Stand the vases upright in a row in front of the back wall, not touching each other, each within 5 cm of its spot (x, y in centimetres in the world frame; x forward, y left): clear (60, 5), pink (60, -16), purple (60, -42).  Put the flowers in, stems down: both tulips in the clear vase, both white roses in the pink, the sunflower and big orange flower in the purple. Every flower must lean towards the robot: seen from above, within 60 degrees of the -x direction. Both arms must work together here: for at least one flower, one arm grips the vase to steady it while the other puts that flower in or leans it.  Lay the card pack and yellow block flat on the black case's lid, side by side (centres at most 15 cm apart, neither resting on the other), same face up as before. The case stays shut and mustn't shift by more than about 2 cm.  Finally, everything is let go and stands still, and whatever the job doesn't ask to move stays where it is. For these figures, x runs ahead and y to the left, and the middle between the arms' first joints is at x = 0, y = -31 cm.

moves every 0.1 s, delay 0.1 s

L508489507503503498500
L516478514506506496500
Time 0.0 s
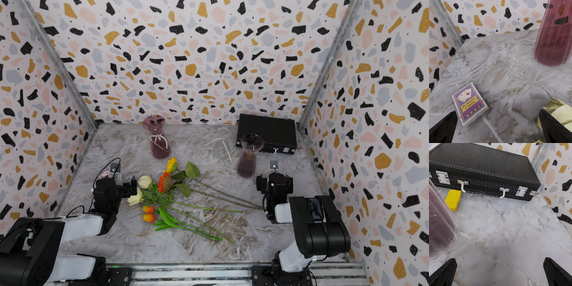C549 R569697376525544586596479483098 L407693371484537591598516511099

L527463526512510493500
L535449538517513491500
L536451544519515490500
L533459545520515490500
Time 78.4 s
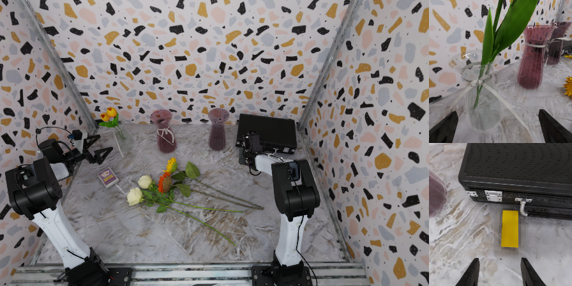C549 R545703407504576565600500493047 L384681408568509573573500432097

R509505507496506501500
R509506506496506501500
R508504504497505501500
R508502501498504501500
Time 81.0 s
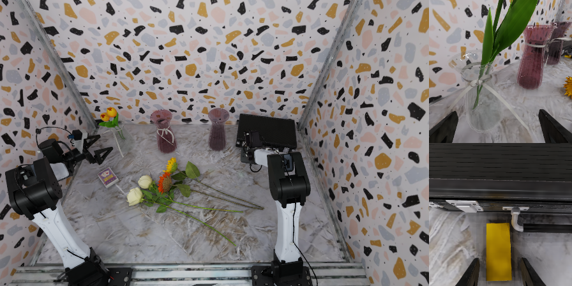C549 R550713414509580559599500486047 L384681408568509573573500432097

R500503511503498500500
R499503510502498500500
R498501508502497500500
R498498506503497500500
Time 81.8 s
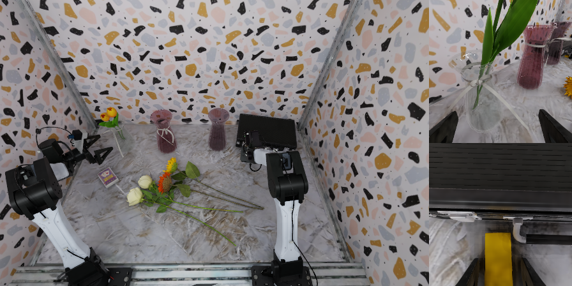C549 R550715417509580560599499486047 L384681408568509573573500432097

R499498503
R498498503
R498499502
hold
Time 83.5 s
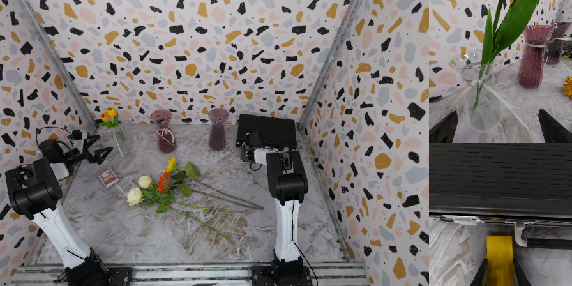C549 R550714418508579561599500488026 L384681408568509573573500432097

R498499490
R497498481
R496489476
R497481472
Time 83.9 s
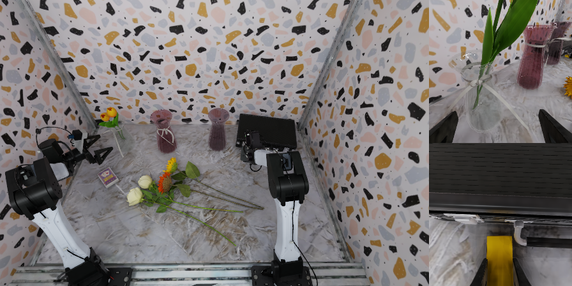C549 R550714417508578563599500488026 L384681408568509573573500432097

R497465476499501500490
R496450482502501500490
R501440501504502500490
R506439517505503500490
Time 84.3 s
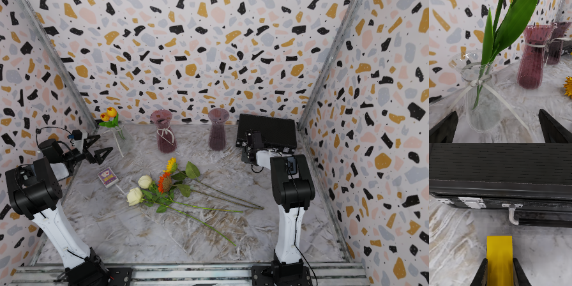C549 R550706412507578563599500488026 L384681408568509573573500432097

R509454531502504499490
R510469535499504499490
R514490533494504499490
R516506527490504499490
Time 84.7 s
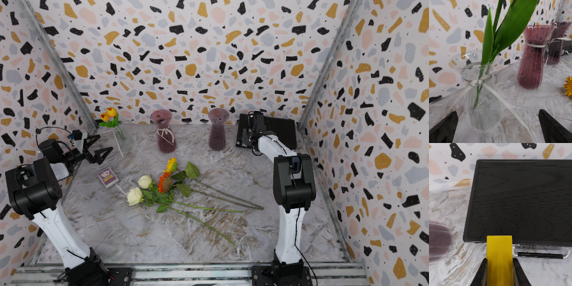C549 R550687426507571570599503487026 L384681408568509573573500432097

R515507524488503499490
R512500524490503499490
R509503519491502499490
R508512512491502500490
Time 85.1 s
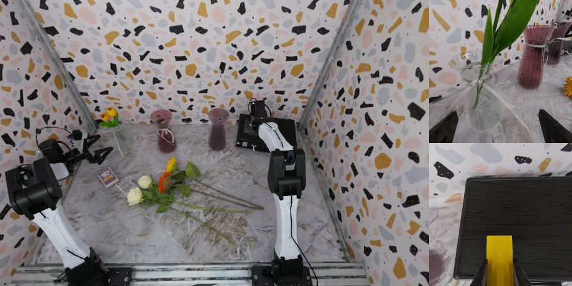C549 R554685439510573567599502484026 L384681408568509573573500432097

R506519500490501500490
R505526493491501500490
R503525490493501500490
R502521492496501500490
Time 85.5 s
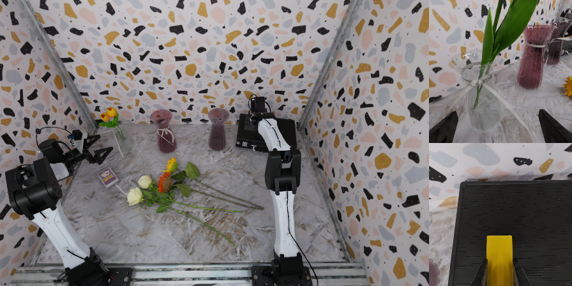C549 R555689442511577563598501482026 L384681408568509573573500432097

R502516495497501500490
R501512497
R501508500
R501512499
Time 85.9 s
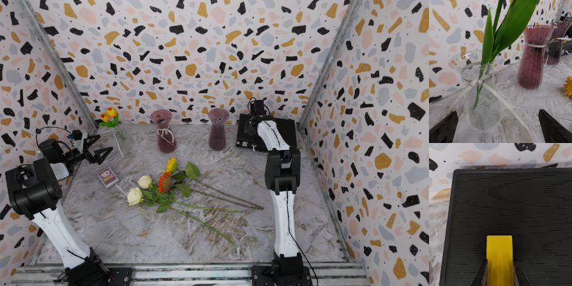C549 R555693441511578561598500483026 L384681408568509573573500432097

R501514498
R501515498
R501514498
R501511498
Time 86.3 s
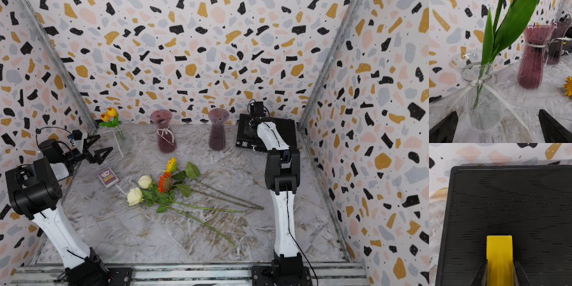C549 R555695441511578562598500483026 L384681408568509573573500432097

R501509498
R501508498
R501508497
R501508497
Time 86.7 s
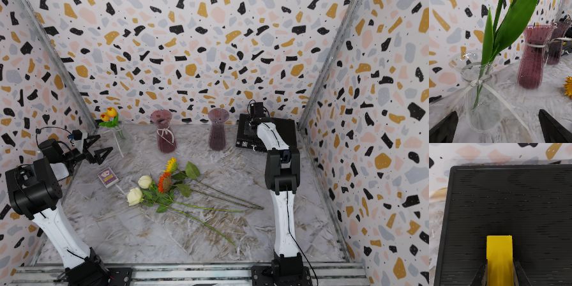C549 R555696441511578562598500483026 L384681408568509573573500432097

R501508497
R501505498
R501502499
R501502500
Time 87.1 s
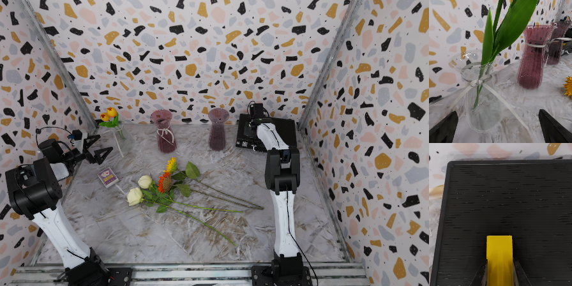C549 R555697440511578561598500482026 L384681408568509573573500432097

R501502500
hold
hold
hold
hold
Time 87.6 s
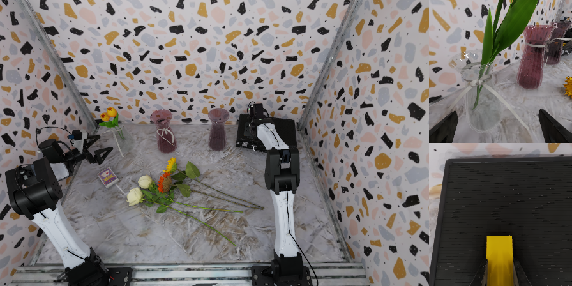C549 R555698440511579561598500482026 L384681408568509573573500432097

R500499500500500499521
R500499500500500499521
R500499500500500500518
hold
hold
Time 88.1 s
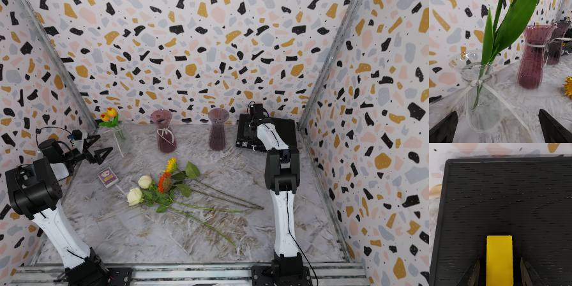C549 R555698440511579561598500482046 L384681408568509573573500432097

hold
R499485493
R498471487
R494459476499496499500
R490445468498492498500
R480444463499488497500
R472452462499485497500
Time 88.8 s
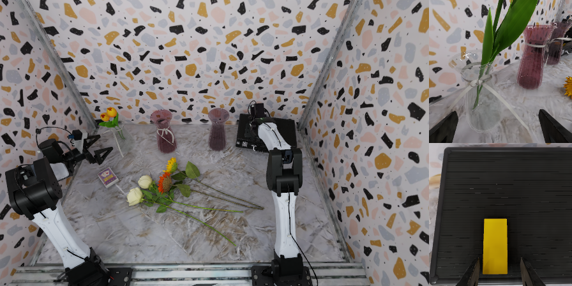C549 R555691434511581558599498484046 L384681408568509573573500432097

R466470457497482497500
R469483466496485497500
R468489467496485498500
R468488467497485498500
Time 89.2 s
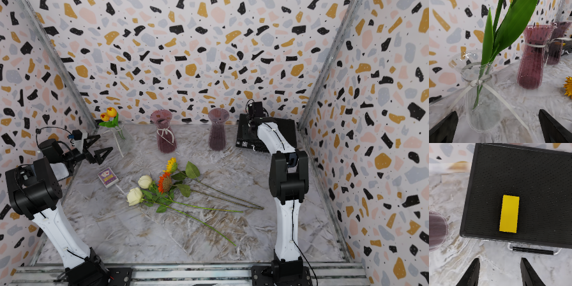C549 R549687424507583556600495496046 L384681408568509573573500432097

R466486461497484498500
R469481469500486499500
R468480470500486499487
R468484468500486499487
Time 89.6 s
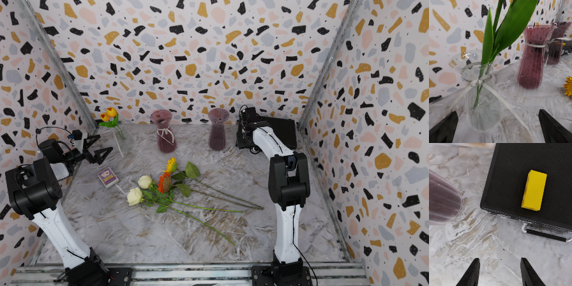C549 R541689415503586551599492508043 L384681408568509573573500432097

R465489464498485498492
R469488469499487499500
R468488471499487499500
R469490468498486499500
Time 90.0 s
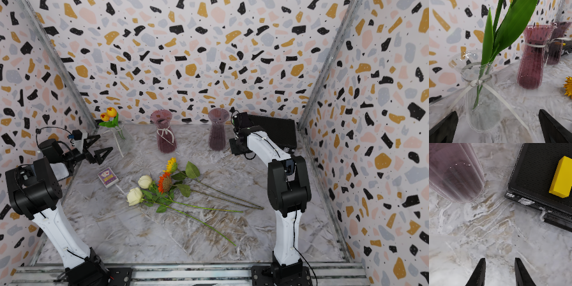C549 R532689406499588548598490519033 L384681408568509573573500432097

R466492463497485498500
R470491467498487499500
R469492466497486499500
R470493465497486499500
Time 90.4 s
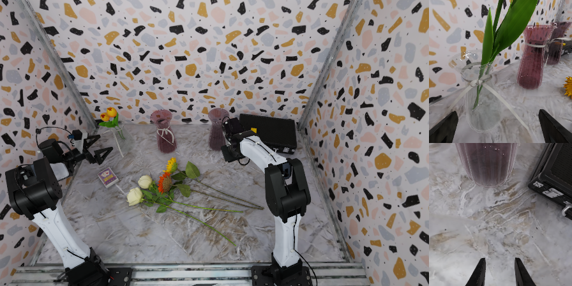C549 R523691398496589544595489531033 L384681408568509573573500432097

R467495462495485498500
R471494465496487499500
R471494465496486499500
R472495463495486498500
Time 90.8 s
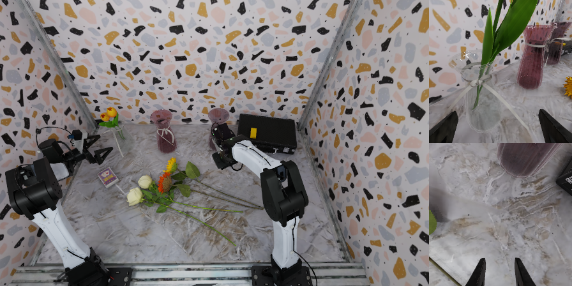C549 R514693390493591540590488542033 L384681408568509573573500432097

R469496460494485498500
R472494465495487499500
R472495464495487499500
R473497462494487498500
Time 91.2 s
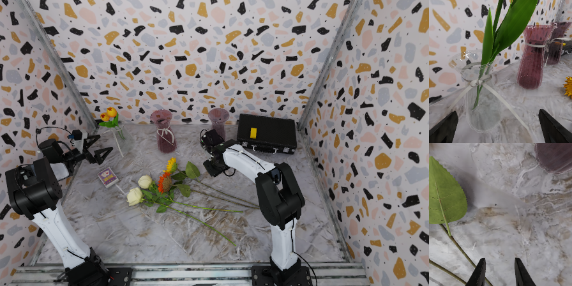C549 R504695381491593535584489553033 L384681408568509573573500432097

R470498459493486498500
R474498463494487498500
R474499463493487498500
R474500463493488498500
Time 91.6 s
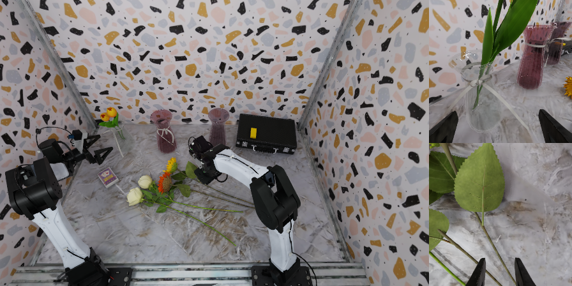C549 R495696372489595529577489563033 L384681408568509573573500432097

R471501461492487497500
R473501466493488498500
R473503466493488498500
R474505464492489497500
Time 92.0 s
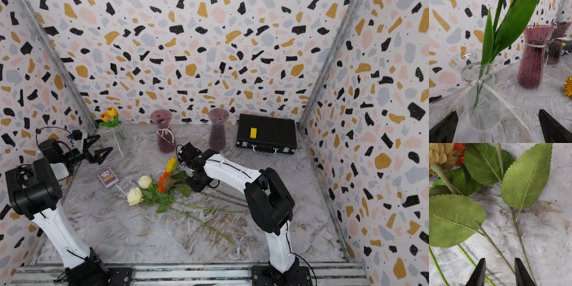C549 R487697363488596524569491572033 L384681408568509573573500432097

R471505461492488497500
R474503465493489497500
R478504465492489497500
R481504468492490497500
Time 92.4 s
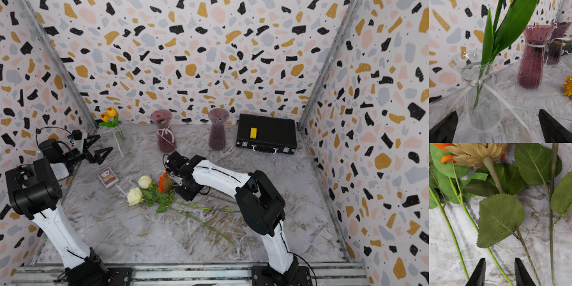C549 R478700355489598518561493579033 L384681408568509573573500432097

R482505470492490497500
R485505471493490497500
R487503473493490497500
R491501477494492498500
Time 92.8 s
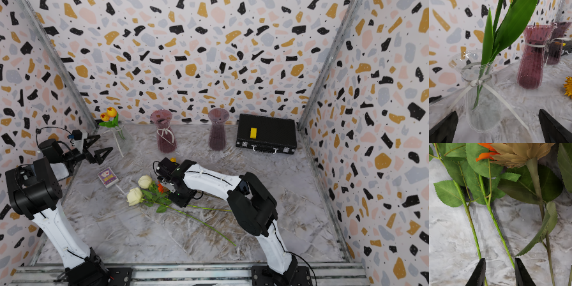C549 R472702348490599513555495584033 L384681408568509573573500432097

R493501482495492498500
R496503484495493498500
R496504485495492498500
R496505485495492498500
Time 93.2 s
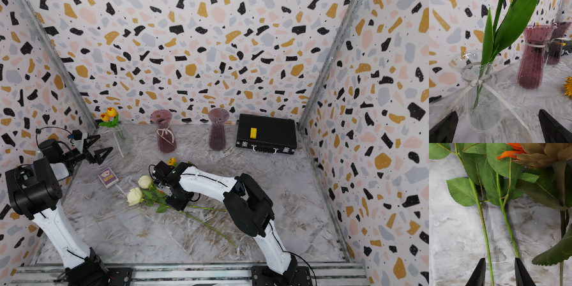C549 R470704346490599510551496586033 L384681408568509573573500432097

R496505485495492498500
R496503485495493498500
R497500486496494499500
R498498488496495499500
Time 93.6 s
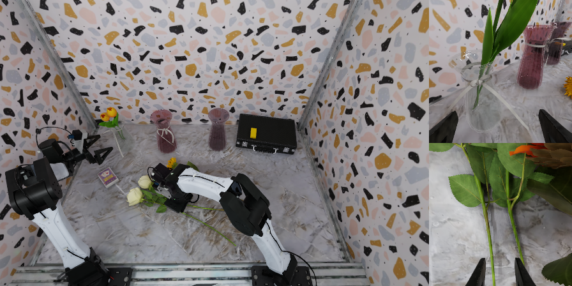C549 R469707345491599508547497588033 L384681408568509573573500432097

R499496489496496499500
R500496489497496499500
R500497489497496499500
R501497489497496499500
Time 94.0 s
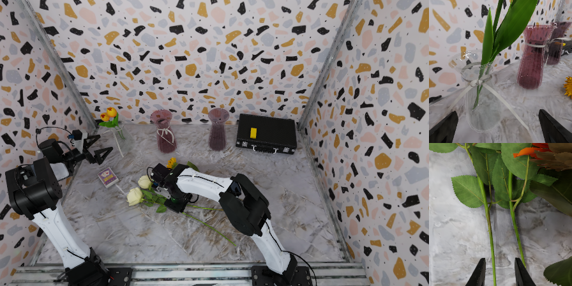C549 R468707344491599507546498589033 L384681408568509573573500432097

R500497490497497499500
R500497493498498500500
R500497497
R500497500
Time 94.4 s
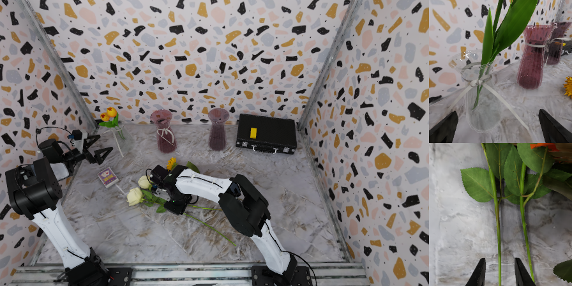C549 R469707342492600504544500590033 L384681408568509573573500432097

R500497501
R500497501
R500497501
R500497501
R500497501
R500498501
R500498501
R500498501
R500498501
R500498501
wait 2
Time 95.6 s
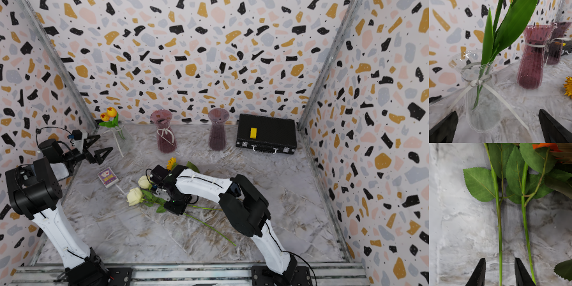C549 R468706341492600504543500590033 L384681408568509573573500432097

hold
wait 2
R500510500
R500519500
R500525500
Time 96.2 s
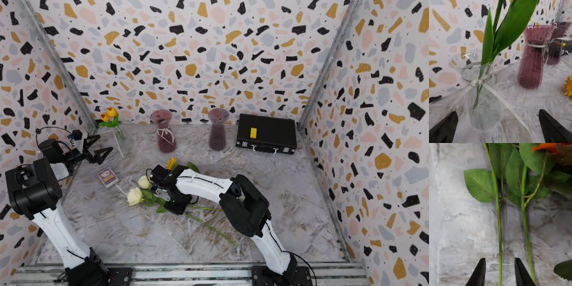C549 R468707341491600504543500590033 L384681408568509573573500432097

R499527501
R497528502
R497531502
R499528501
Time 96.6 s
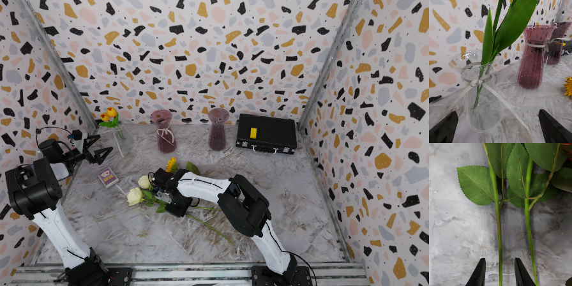C549 R468711342490599505543500590033 L384681408568509573573500432097

R501525500498500497500
R502520500498500497500
R502518499498500497500
R502517499498500497468
